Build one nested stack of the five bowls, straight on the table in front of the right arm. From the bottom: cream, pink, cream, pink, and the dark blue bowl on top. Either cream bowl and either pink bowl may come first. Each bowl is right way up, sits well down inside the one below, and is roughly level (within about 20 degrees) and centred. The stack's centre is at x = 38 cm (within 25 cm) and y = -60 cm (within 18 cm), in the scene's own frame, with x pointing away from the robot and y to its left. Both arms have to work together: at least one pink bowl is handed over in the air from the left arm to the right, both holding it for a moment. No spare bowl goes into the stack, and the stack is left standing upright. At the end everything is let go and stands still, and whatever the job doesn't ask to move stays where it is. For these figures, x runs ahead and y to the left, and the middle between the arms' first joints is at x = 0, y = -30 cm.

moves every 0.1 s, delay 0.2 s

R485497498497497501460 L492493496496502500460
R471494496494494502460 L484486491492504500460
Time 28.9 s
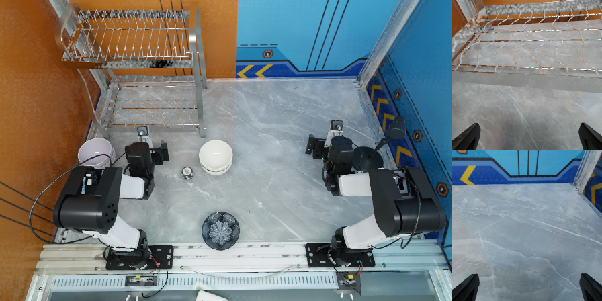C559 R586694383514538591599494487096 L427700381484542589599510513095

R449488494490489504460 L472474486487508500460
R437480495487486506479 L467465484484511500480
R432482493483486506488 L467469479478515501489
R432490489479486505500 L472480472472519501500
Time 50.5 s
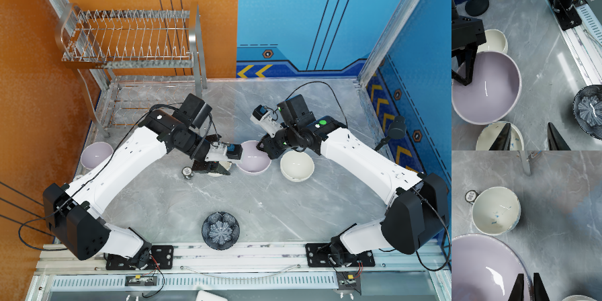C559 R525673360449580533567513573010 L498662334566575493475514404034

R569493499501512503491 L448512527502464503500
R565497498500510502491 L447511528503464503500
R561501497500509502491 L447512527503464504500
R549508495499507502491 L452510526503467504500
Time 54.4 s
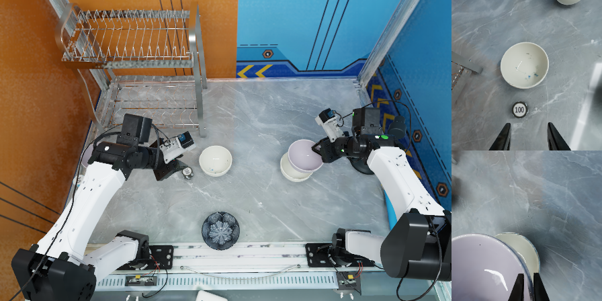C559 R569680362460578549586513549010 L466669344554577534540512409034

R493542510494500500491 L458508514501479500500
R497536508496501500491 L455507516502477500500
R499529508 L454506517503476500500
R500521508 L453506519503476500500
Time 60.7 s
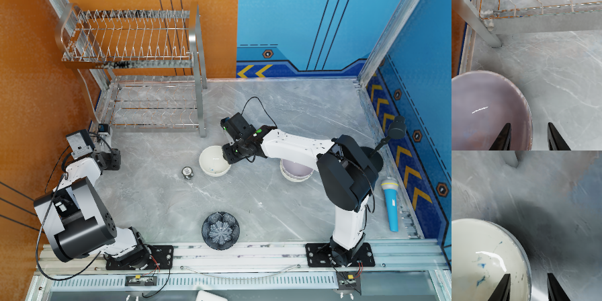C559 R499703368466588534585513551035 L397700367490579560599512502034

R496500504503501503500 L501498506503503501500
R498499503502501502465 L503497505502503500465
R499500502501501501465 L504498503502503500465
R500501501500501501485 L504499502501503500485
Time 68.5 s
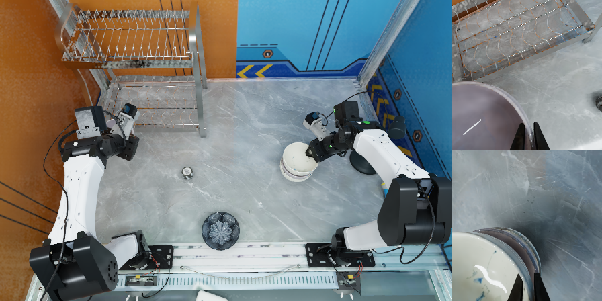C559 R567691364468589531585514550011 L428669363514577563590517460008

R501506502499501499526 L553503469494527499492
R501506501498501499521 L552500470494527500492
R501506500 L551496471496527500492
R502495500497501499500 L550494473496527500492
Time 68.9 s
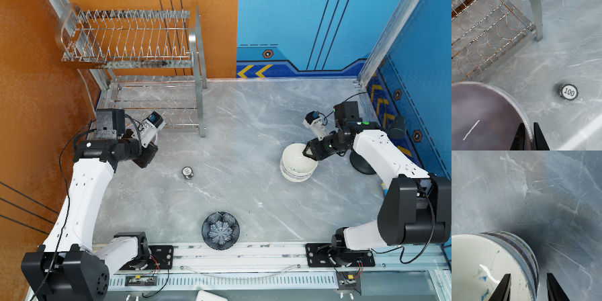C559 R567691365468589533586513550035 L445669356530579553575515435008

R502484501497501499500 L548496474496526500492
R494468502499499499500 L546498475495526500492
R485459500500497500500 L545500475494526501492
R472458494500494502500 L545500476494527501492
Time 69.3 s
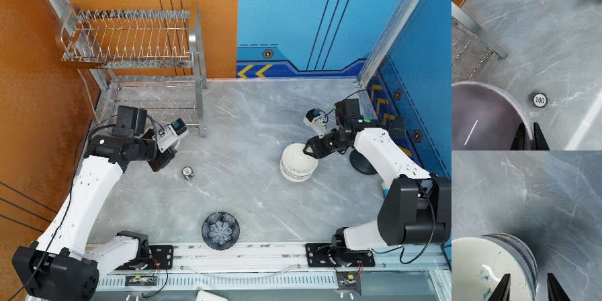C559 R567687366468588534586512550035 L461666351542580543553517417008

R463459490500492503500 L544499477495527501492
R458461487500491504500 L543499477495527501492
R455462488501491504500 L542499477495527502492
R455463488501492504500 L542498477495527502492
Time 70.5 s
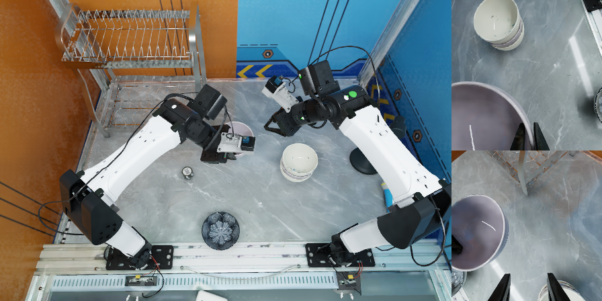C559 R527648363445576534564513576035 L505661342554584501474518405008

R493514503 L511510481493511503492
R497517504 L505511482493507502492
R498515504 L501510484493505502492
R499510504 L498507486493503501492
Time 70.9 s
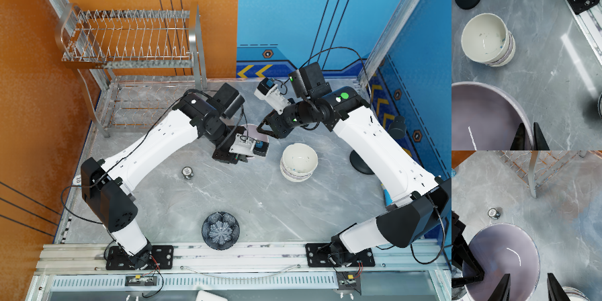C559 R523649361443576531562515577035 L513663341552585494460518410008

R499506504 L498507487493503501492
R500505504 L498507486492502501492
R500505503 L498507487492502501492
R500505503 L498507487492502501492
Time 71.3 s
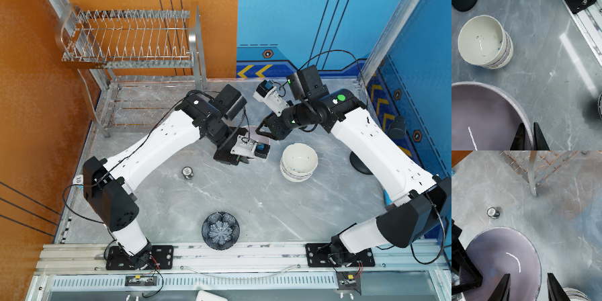C559 R522651361443576531563516576035 L513663341552585493458518411008

R500505503 L497507487493502501492
R500506503 L497506487493502502492
R500505503 L497506487493502502492
R500505503 L497506487493501502492
R500506503 L497506487493501502492
R500506503 L497506487493501502492
R501506503 L497506487493501501492
R501506503 L497506488493501502492
R501506502 L497506488493501502492
R500506502 L496506488493501502492
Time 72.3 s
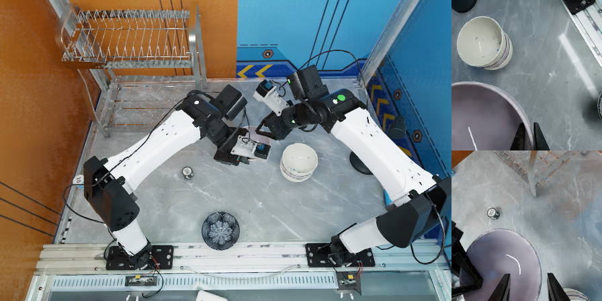C559 R522651361443576531563516576035 L513663340552585492458518411008

R501506503 L496506488493501502492
R501506503 L496506489493501502492
R501506503 L497506489493501502492
R501506503 L497506489494501501492
R501506503 L497505489494501501492
R501505502 L497505489494501501492
R501504502 L497505489494501501492
R500503502 L496505489494501501492
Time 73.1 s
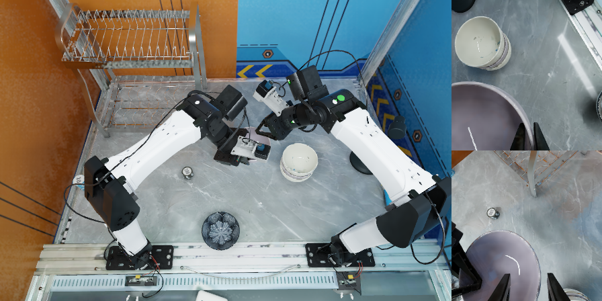C559 R522651362443576531563515576035 L513664340552585492458517411008

R500503502 L496505490494501501492
R500503502 L496505490494501501492
R500503502 L496505490494501501492
R500503502 L496505490494501502492
R500503501 L496505490494501502492
R500503501 L496505491495501502492
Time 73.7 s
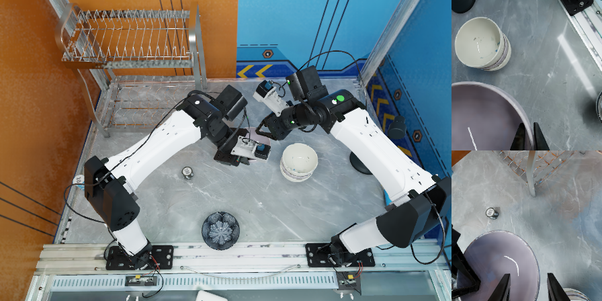C559 R522652362444576532563515576035 L513663340552585491457517411008

R500503501 L497505492495500501492
R500503501 L497505492495500501492
R500503501 L497505492496500501492
R500503501 L497505493496500502492
R500503501 L497505493496500502492
R500502501 L497504493496500501492
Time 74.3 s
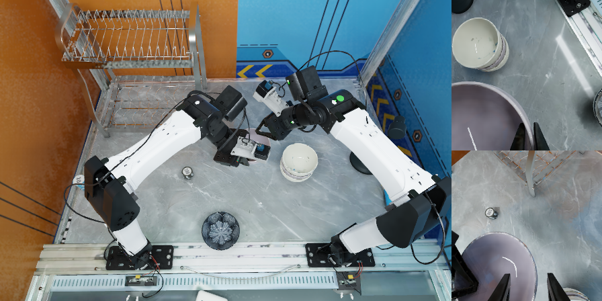C559 R522652362444576532564515576035 L513664339552585490457516411008

L497504493496500501492
L497504493496500501492
L497504493496500501492
L497503493496500501492
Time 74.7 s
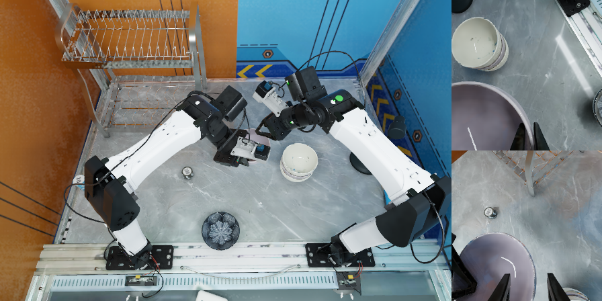C559 R522652362445577532564515576035 L513664339552585490457515411008

L497503494497500501492
L498502495
L498501496
L498500496
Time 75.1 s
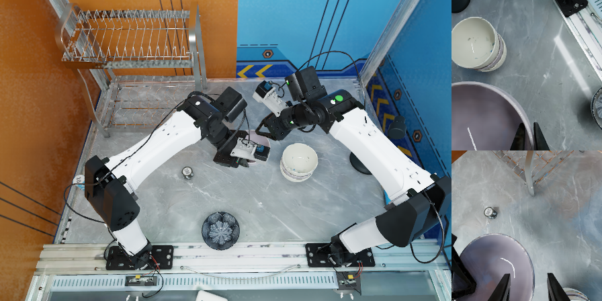C559 R522653362445577532564515576035 L513665338552585488457514411008

L498500496
R499509500502499499500 L498500496
R498518499 L498500496
R497525499503499498500 L498500496
R497521499505500499500 L498500496
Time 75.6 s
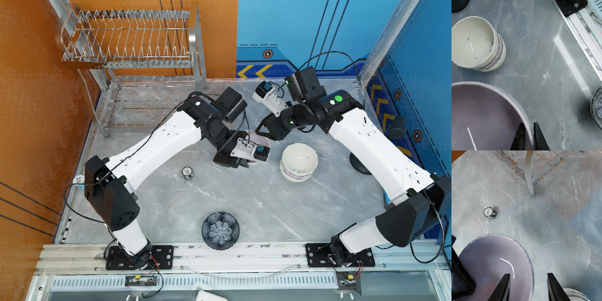C559 R522654362445577531564515576035 L513665338552585488457514411008

R497509502507500501500 L498500496
R498502503507500502500 L499500497
R499493504507500502500 L499499498
R499491502506500502500 L500498499
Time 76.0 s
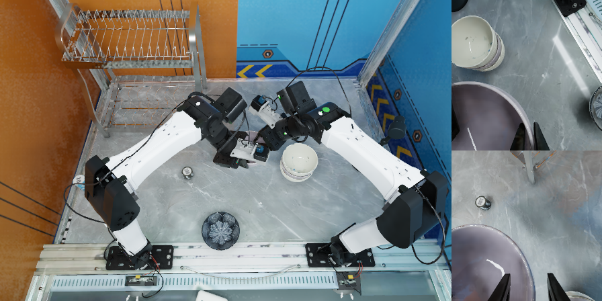C559 R521665361448580530564513576035 L513665338551585487457513411008

R500490500505500502465
R501491499504500502465
R504493500504501501484 L499498498
R502493498504497500489 L498498499
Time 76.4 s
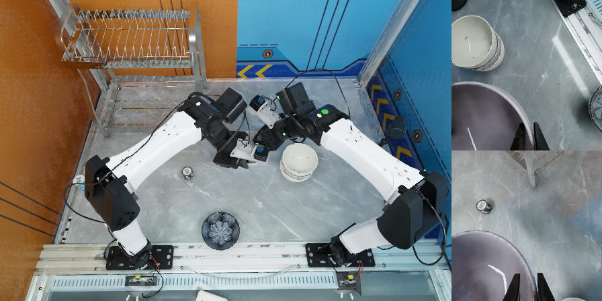C559 R520665361447578532564513575015 L513665338551585487458512410008

R502493498505496500489 L498498499
R502493498505496500489 L498498499
R503493499505496500490 L498498499
R503493499505496500490 L498499498
R503493499505496500490 L498498499
R502493498505496500490 L498499498
R502493498505496500490 L498498498500503500528
R502493498505496500490 L498498498500503500528
R502493499504497501490 L498499498500502500521
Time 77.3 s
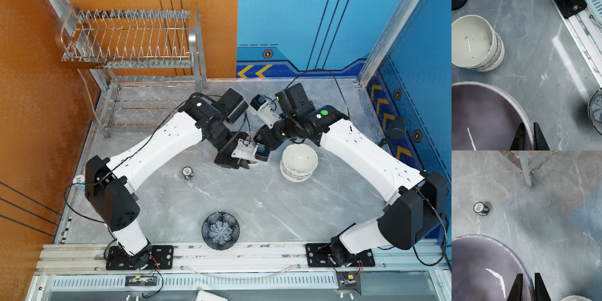C559 R520665362447578533566513574012 L513665337551585487458512410011

R501489500503499502490 L498499501
R500488500503499503490 L497499502
R500488500503500503490 L497500502
R500488500502500503490 L496486500
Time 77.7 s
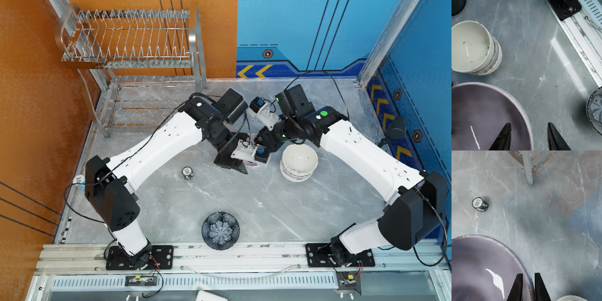C559 R521666361448579532564511576012 L514665336552584485455512411035

R500488500502500503490 L495472498
R500488500502500503490 L476470503500492500500
R500488500502501503490 L455480507498485499500
R511487500502503504490 L437497510495478499540
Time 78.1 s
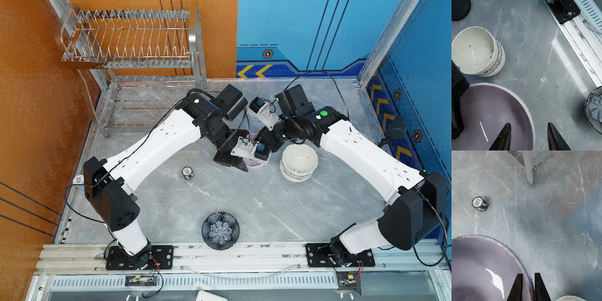C559 R521666361448579532563510577012 L514659336554583487455515412035

R523486500502505504490 L434503513495474498540
R544484500501510504490 L440506514495473496540
R557481498501512505490 L446507517496473494521
R565481496500513505490 L447507520498473492512
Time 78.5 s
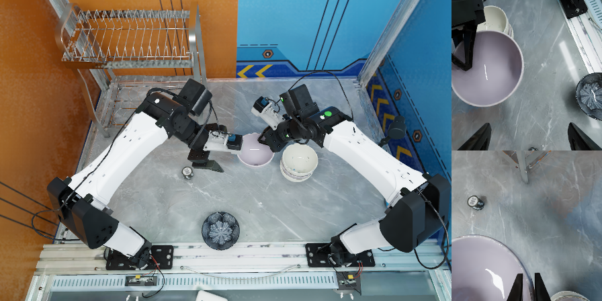C559 R526666362450579535566510574012 L495655339559581497475514404078

R566483493500513505490 L447505520499473491500
R562488492499511505490 L450502519501474490500
R558492490498510505490 L452501519502476490500
R545499490498507505490 L460501516503481491500
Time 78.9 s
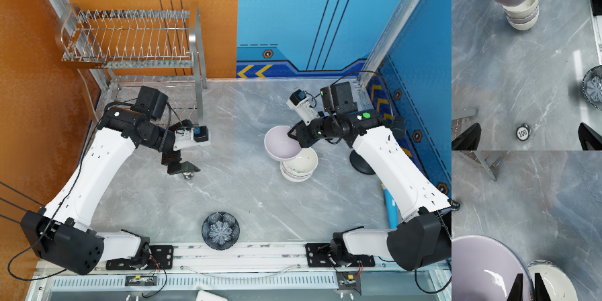C559 R549662364457578545579509560012 L476657344564576513504514401093

R534504490499505505490 L466501515503485492500
R515508490500501505490 L476502511502489494500
R502507492501499505490 L481503509501492496500
R494502495502498505490 L486507505498494500500
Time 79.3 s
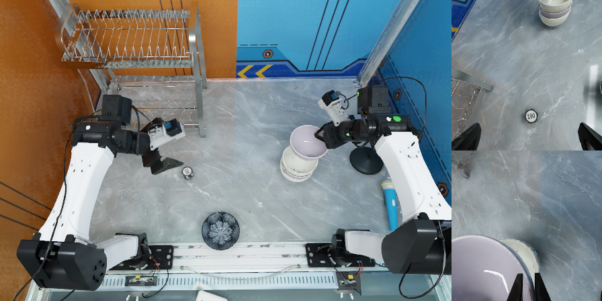C559 R568664363463579549587511548012 L463656348566569530526516405093

R493497500504498505490 L487511503494494503500
R494492502505498505490 L490512502494496503500
R494489502505498505490 L492511502494496503500
R494488502505498505490 L492510503495496503500
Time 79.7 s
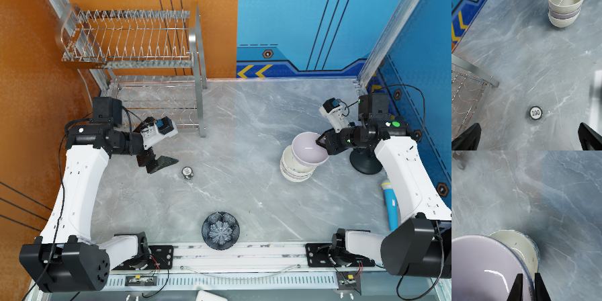C559 R569669361462580546587513548012 L459656349566567534531516406093

R494488501504499505490 L493510502495497503500
R494489501504499504490 L493510503495497503500
R494489501504499504490 L493510503495497503500
R495489501504499504490 L493509503496496503500
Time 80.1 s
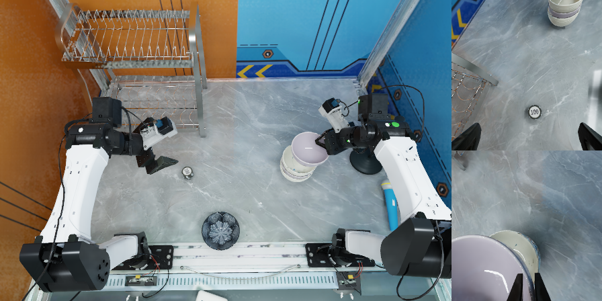C559 R569669361462580546586513549012 L459657349566568533531515406093

R495489501504499504490 L493508503496496503500
R495489501504499504490 L493508503496496503500
R495489501504499504490 L493508503496496503500
R496489501504500504490 L493508503496496503500
R495489501504499504490 L493508503496496503500
R495490501503499504490 L493508503496497503500
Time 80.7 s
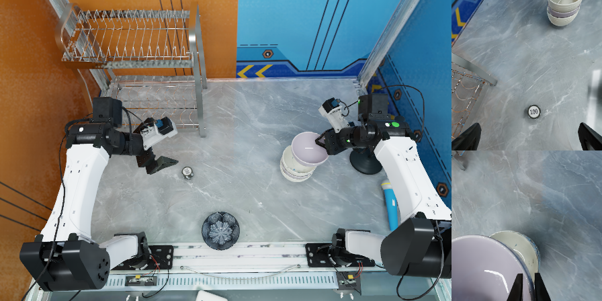C559 R569669362462580547586513549012 L459657349566568533531515406093

R496492501502499504490 L494506502497497502500
R496493501502500504490 L496503501498498502500
R496493501502500503490 L498501500
R496493501502499503490
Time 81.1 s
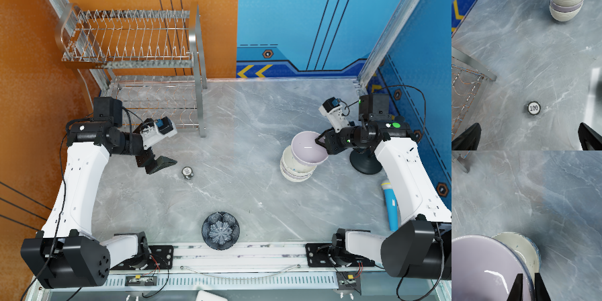C559 R568668362461579547586513549012 L458659349564570532533513406093

R497493501502500503490
R497493501502500503490
R496493501502499503490
R496493501502500503490
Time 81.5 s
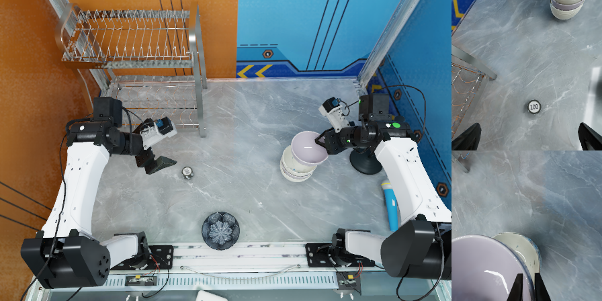C559 R568668362461579547586513549012 L458659349563571532533513407093

R496493501502500503490
R497493501502500503490
R497493501502500503490
R497493501502500503490
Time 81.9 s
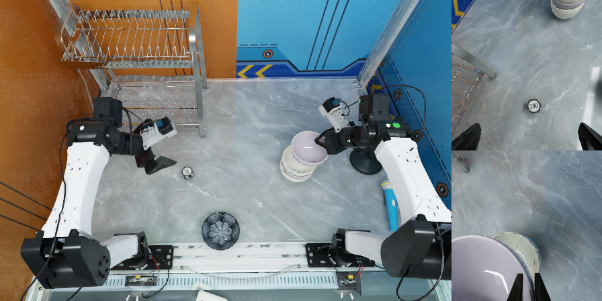C559 R568668362461579547586513549012 L457659349562571532534512407094

R495506506501500503490
R494518511500500503490
R494530513498500503490
R494535514497500503490
R495531512
R496525509
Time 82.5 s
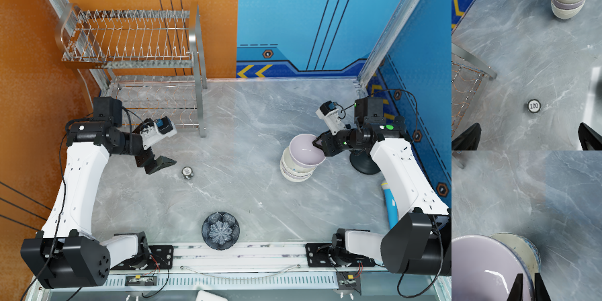C559 R568675363460580545586515550012 L457659349562571532534513407094

R496517508503501502490
R496512507503501502490
R497506506
R498504505
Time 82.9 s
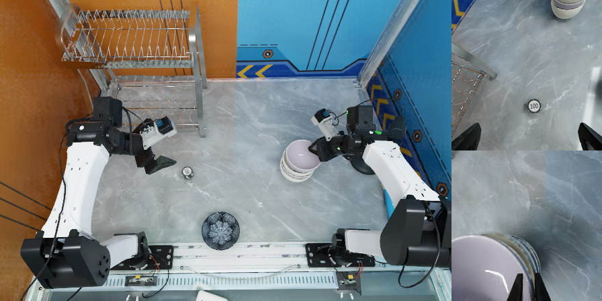C559 R567684364460580545585515550012 L457659349562571532534513407094

R499502504499501501526
R499502503499501501526
R499502503499501501520
R499502501
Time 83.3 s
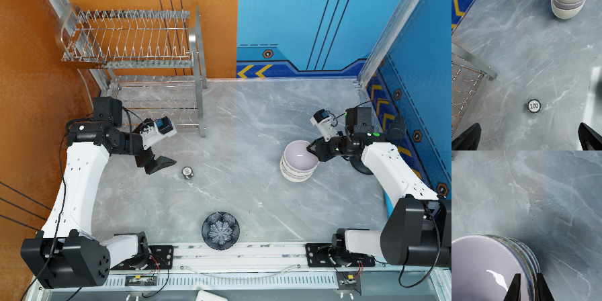C559 R567684365459579546585515550026 L457659349562571532534513407094

R499503500
R499503500498501501500
R500489501497501501500
R500474501497501501500
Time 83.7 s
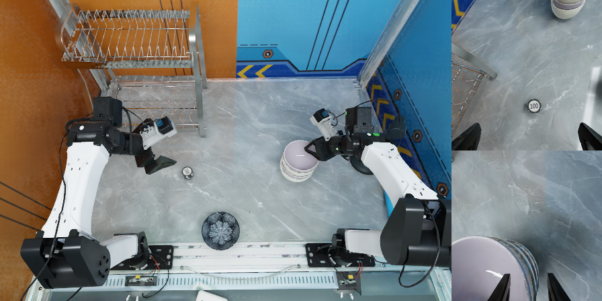C559 R567684365459578547585514550036 L457659349562571532534513407094

R488462491496500502500
R476459478494498502500
R459479457491497502500
R452493447489497502500
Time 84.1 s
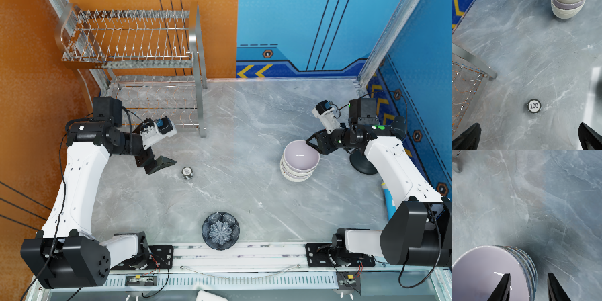C559 R565675367458577548585513552036 L457659349562571532534513407094

R452510444488499501500
R455521446487502500500
R457526449487503499500
R457523453489504499500
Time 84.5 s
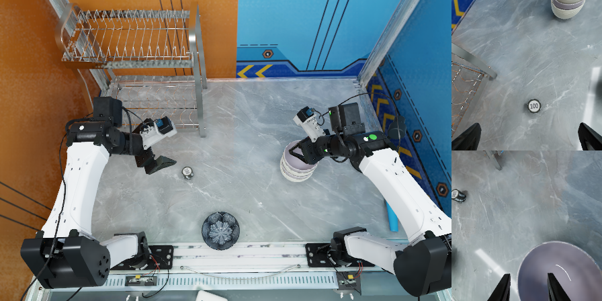C559 R547670352451577540578518561036 L457659349562571532534513407094

R457519459492505499500
R456517462494506499500
R456517465495507499500
R455519467496508499500
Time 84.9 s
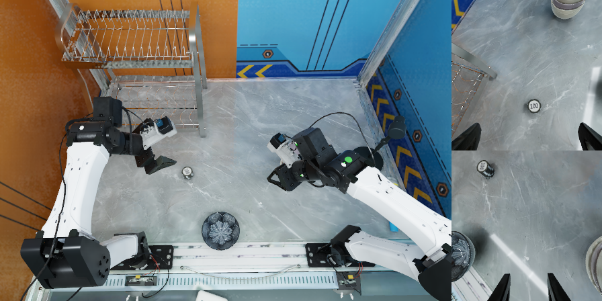C559 R530677333449582527572524565036 L457659349562571532534513407094

R456523472497509499500
R457525474498509499500
R465525483499510500500
R471525489500510501500
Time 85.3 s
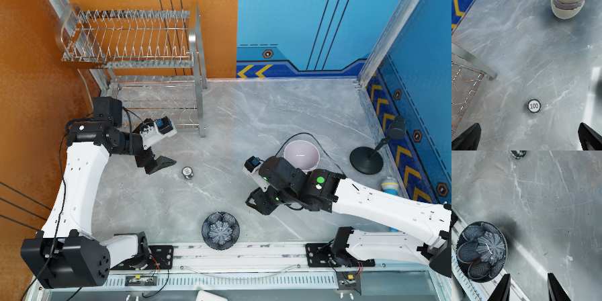C559 R514683317449584520570526567036 L457659349562571532534513407094

R482522498501509501500
R489519501502508501500
R494509503501506502500
R497503502500503502500
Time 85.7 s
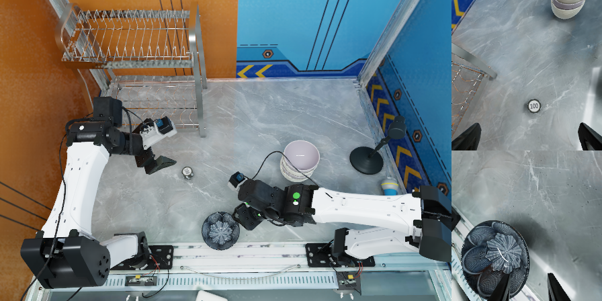C559 R505690311450585520572527564036 L457659349562571532534513407094

R499501502
R501502502
R502503502
R502503502
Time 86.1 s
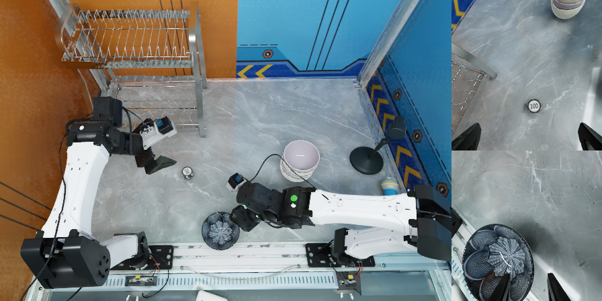C559 R503691311449583520572529563036 L457659349562571532534513407094

R502503502
R503503502
R503503502
R503503502
R502503502
R502502503
R502502503
R502502503
R502502503
R499511502
R495520501
R493527501502502500500
